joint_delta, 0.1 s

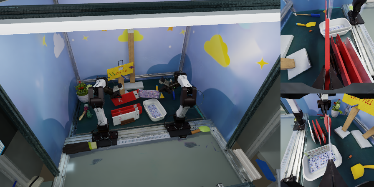R joints -8 70 64 -76 -57 -86, 218 -187 242, 20 82 -54, 98 -18 9, 1. L joints -5 87 69 -66 50 85, 263 152 186, 1 -77 -64, -100 3 -6, 9. Camera -795 143 1051, 77 -12 -62, -15 -99 0

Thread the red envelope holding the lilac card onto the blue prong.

R518521512522517510499 L500500500500500500491
